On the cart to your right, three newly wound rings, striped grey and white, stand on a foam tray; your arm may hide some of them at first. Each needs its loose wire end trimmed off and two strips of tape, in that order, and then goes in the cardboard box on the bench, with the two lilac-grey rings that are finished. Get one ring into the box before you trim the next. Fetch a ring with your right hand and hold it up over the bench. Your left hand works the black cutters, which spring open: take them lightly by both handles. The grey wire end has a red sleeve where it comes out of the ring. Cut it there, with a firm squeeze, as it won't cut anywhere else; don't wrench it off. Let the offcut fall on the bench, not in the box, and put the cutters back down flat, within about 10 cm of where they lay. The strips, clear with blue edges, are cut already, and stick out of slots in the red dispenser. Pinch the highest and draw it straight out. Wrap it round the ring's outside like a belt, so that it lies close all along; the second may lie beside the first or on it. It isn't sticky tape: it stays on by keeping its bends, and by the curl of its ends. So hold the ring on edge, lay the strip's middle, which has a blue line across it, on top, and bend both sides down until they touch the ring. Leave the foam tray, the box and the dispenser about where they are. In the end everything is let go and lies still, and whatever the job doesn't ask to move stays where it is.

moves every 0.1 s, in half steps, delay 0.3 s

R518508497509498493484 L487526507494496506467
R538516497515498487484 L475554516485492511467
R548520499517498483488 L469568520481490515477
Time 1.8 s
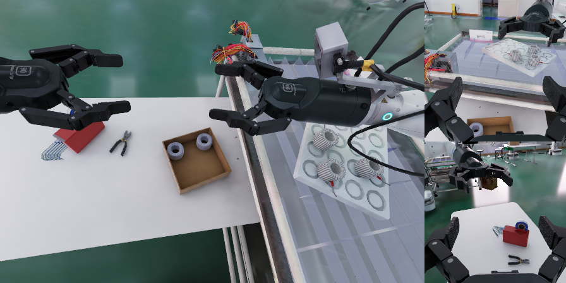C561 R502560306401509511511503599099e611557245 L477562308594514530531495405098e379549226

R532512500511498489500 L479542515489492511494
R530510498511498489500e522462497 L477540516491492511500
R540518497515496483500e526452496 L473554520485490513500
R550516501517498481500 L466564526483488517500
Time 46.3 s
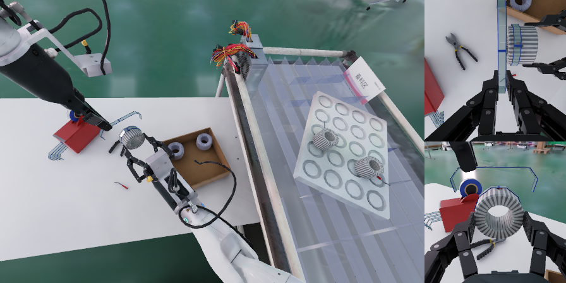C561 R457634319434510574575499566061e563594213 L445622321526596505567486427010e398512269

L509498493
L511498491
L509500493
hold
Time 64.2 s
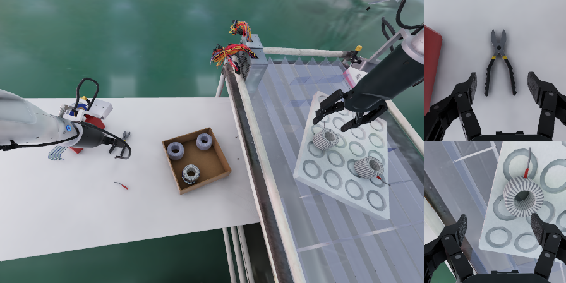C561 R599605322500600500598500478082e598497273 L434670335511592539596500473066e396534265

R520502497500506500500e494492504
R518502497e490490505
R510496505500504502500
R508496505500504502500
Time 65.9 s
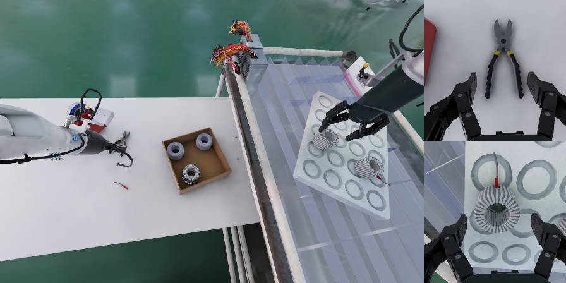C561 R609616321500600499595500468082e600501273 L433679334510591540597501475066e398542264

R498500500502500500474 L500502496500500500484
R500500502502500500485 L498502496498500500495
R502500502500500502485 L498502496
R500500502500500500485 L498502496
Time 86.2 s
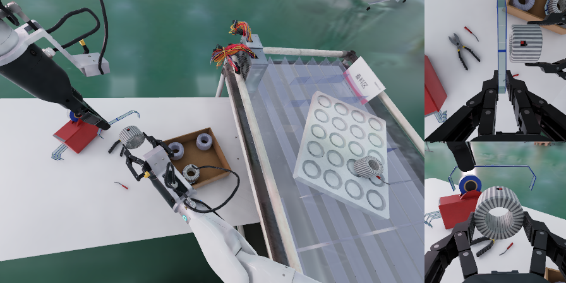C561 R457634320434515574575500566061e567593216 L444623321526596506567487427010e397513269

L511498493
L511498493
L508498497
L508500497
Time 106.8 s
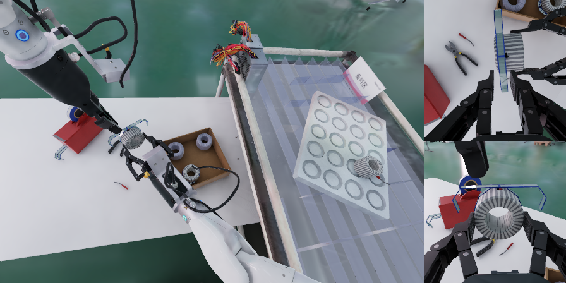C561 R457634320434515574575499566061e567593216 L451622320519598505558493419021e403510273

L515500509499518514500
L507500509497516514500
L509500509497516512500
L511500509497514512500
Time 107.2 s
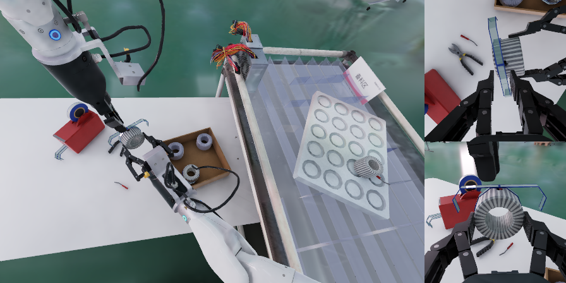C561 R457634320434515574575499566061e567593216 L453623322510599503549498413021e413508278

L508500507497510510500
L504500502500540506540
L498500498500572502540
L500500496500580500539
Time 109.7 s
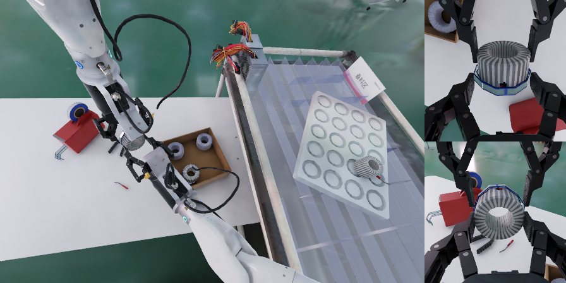C561 R457635319434516574575500567061e567593216 L455636323500600501425501434070e426516284

R500494504
R500494504 L502502498498500500514
R500494502 L502502498498500500509
L502502496500500500505
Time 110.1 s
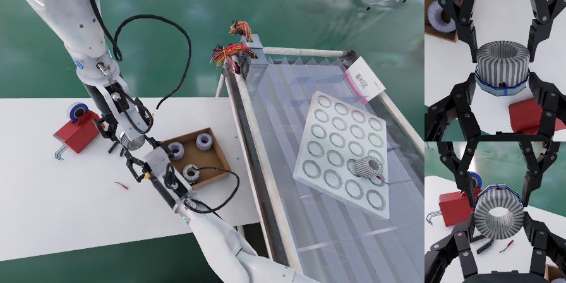C561 R457635319434516574575500567061e567593216 L455636323500600501425501434069e426516284

R501522492
R502518494
R502512496 L498498504
R502508498 L496470504
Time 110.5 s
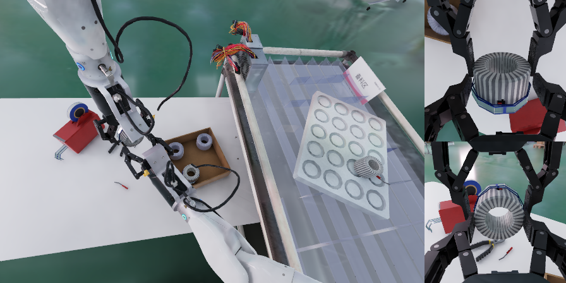C561 R457632320434514574575499566061e567593216 L456637322500600500425500434078e426516284

R502504498 L494440504500498500500
L494426504
Re505500512 L498454502
Re505500514 L487470507500482496500
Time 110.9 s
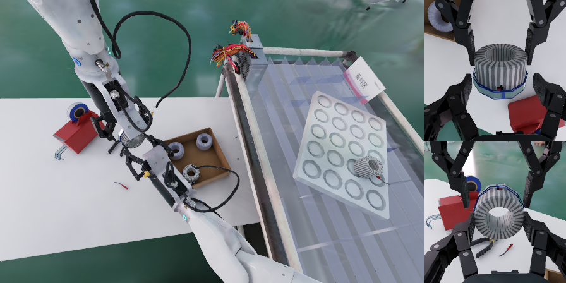C561 R457633320434515574575499566061e567593216 L454633323500600501425500434078e426514284

R502496504 L477470511500468494500
L473478516500462494500
L477494514498462494500
R496506528497492492490 L479502511498466494500
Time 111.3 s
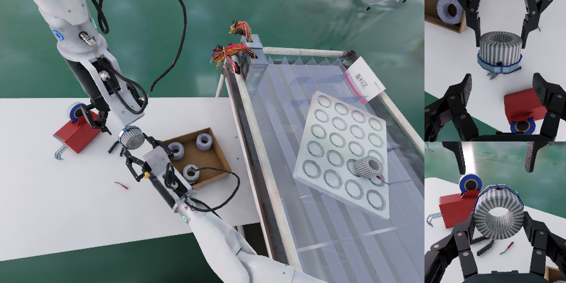C561 R457634320434516574575500566061e567593217 L452623324501600501431502427078e425508283

R494512558493484484490 L481504509498470494500e486496495
R500506566493486485490 L487504509500476494500e490494495
R498510560491482483490 L483502517500472494500
R496516560489476477490 L479502517498466494500
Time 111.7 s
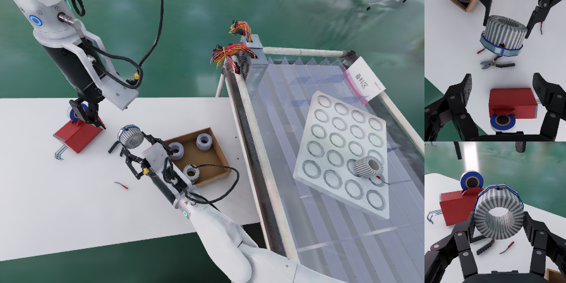C561 R456635323432520571572498570061e568592221 L447622328505600501452504412078e421508282

R501502548495484486490 L484504507498476496500
R501502538495482484490 L485506507498478496500
R503520538490476475490 L481506515496468494500
R517510551494474474490 L477508518496462494500
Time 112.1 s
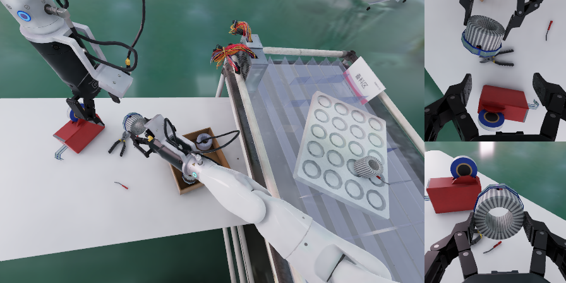C561 R456637336427533560562494578061e571589236 L443622331508600503471505404078e420508281

R519506539494474474490e516420623 L483510515498462494500
R526512524494474474490e507422603 L485514513500462494500e488512497
R531506520498474474490 L483516517501464492500
R534508504496476474490 L483520517500464494488
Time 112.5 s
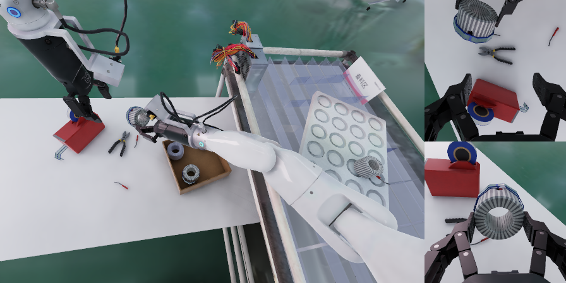C561 R457641343425548545546489588061e573580256 L439623335511599504495504400078e421511282

R533508492498474474490 L483524517500462494488
R535508482500472474490 L487526515502464494491
R540508479502474474490 L487528513502462494500
R544508473504474472490 L487530513504466496500
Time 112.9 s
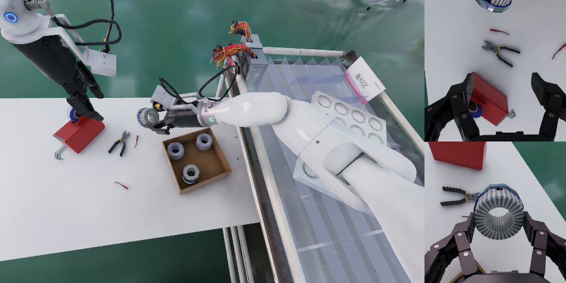C561 R465644346430564530526484595061e572566273 L435627338514599508523505403071e418513281

R552512469506474472490 L485532511504464496500
R554510466506474472490 L489534509504464494500
R559512464506474470490 L489538507506466494500
R560510468508474470490 L492540503506466494500
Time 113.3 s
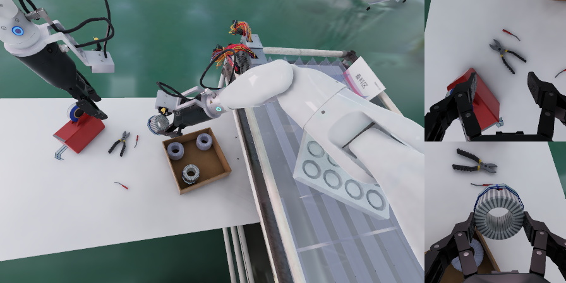C561 R474646341439577519504479598061e571557280 L432632342515598514549505413066e411516278

R560510468510476473490 L494540502506466494500
R562512472510476473490 L496542498508466495500
R564514476510476471490e501466514 L498546494508466495500
R561512482508476470490e493466516 L499550490509468493500
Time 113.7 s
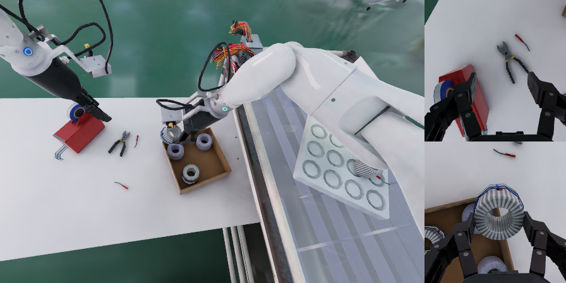C561 R486649334454588513482476595061e571550284 L431640344514597522572506430066e403518273

R559510484508474470490 L503552488509468491500
R553510488508476472490 L505560478507470490500
R545512489506478476490 L510560473507474492500
R532508494503484482490 L508544476504484494500
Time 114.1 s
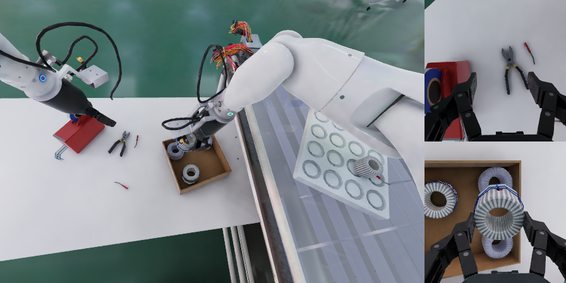C561 R500652330471595513461476589061e572545286 L430649343511594532588505453066e398521269

R512502495501492492490 L511534481504496498500
L509532485502494498500
R500502496 L511534479500500498500
R498502496 L511526485500498498500
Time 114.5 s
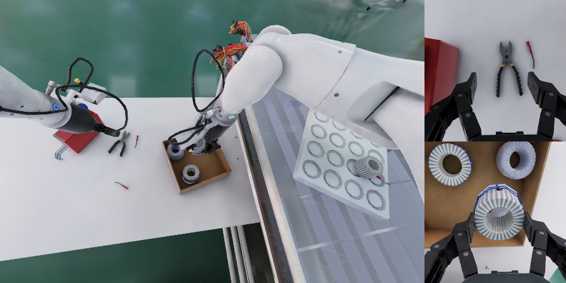C561 R508654328484598514447479582061e569542288 L431659339510592537595502470066e397525268

R498502496 L511518491502496498500
R498500496 L509516491
L507516488
L505514490500498498500
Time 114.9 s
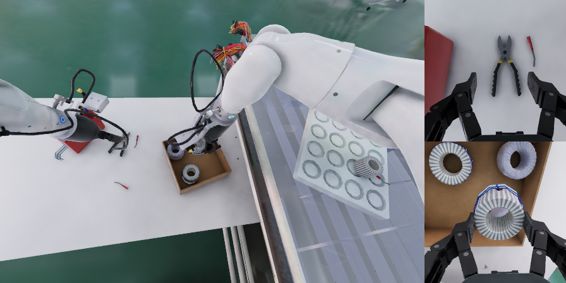C561 R508654328484598514446480582061e568542288 L432665337510592539596501473066e396530267

L507514490
L507514490500498498500
L507508492
L504502494
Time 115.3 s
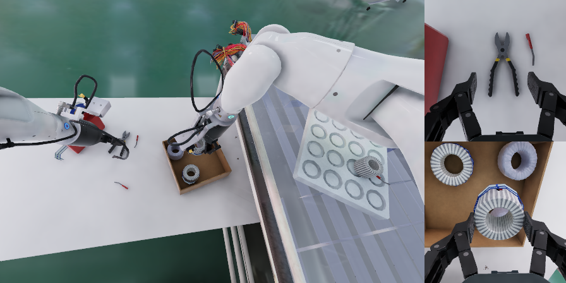C561 R508654328484598514446480582061e568542288 L432668335509591539596501474066e396533266

hold
hold
hold
hold
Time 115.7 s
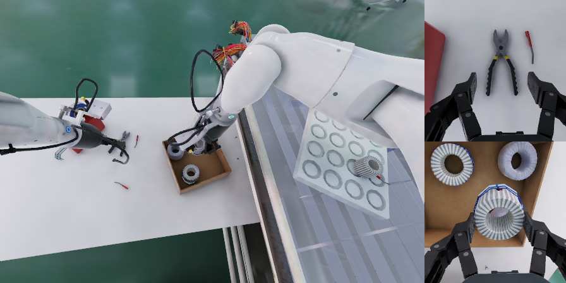C561 R508654328484598514446480582061e568542288 L433670335510591540597501474066e396534265

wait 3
R500530498
R498560496
R499566490
R496564494
R496570498
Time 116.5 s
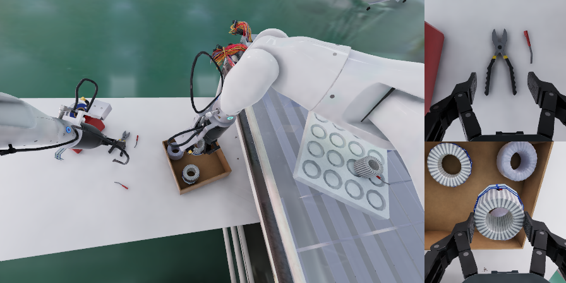C561 R508657328484598514446479582061e568544287 L433669334510591539597500474066e396534265

R500550496
R498530494
R498522500
R500516498500498500514
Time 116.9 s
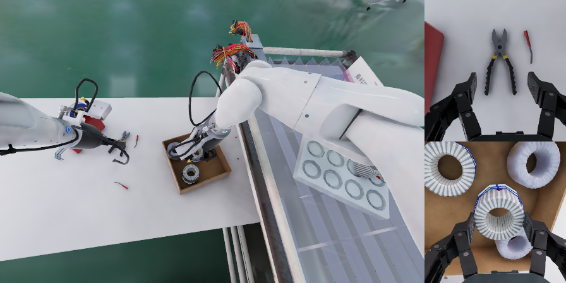C561 R508670327484598514446480582061e565551285 L433669334510591539597500474066e396534265

R500506498500498500513
R500502498500500500510
R500504498
hold
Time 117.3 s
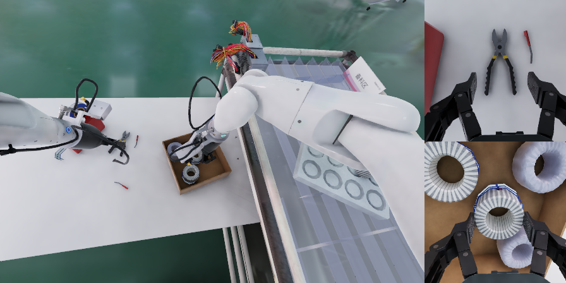C561 R507674327484598514445480581066e564553284 L433669334510591539597500474066e396534265

hold
hold
R501452508
R503404518
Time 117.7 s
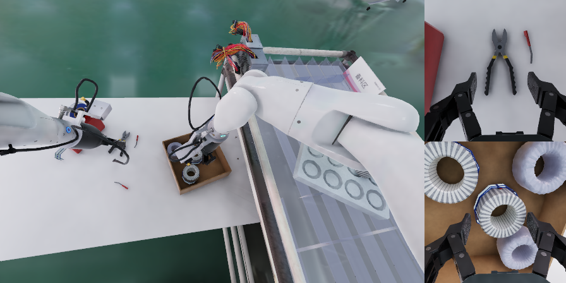C561 R507674327484598514445480581073e564552284 L433669334510591539597500474066e396534265

R510378527500508502500
R523382518498514504500
R540392503493524508500
R554400496489534509500e564434498
R563408490487536507500e565436492
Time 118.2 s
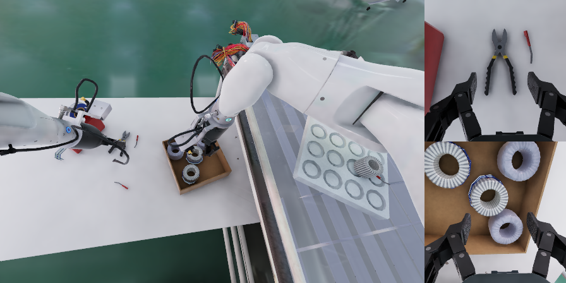C561 R508656329484598513448480583073e568543287 L433669334510591539597500474066e396534265

R559408488489536507500
R559416484489538507500
R563422484489538507500
R567432484490538505500
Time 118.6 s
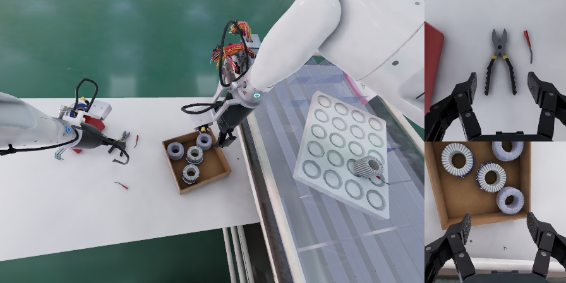C561 R518636328481598510470485594073e579531287 L433669334510591539597500474066e396534265

R569438485490538503500e550442473
R567450484490534501500e544440473
R563456488492532501500
R545470491494524500500
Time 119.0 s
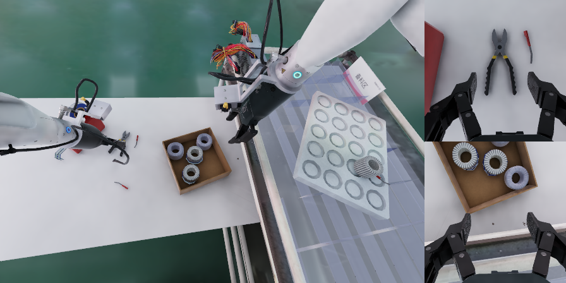C561 R531622324479598507498492600073e590522283 L433669334510591539597500474066e396534265

R549474487494526500500
R559472484492530499500e530462474
R551480489494524498500e524460478
R547480493496524498500
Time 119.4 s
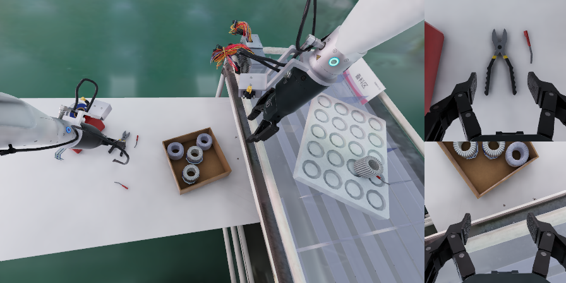C561 R542614321480598506520498598073e597514278 L433669334510591539597500474066e396534265

R555478488494530498500
R551484487496524498500
R551484489496522500500e522472471
R563484484494528498500e524466470
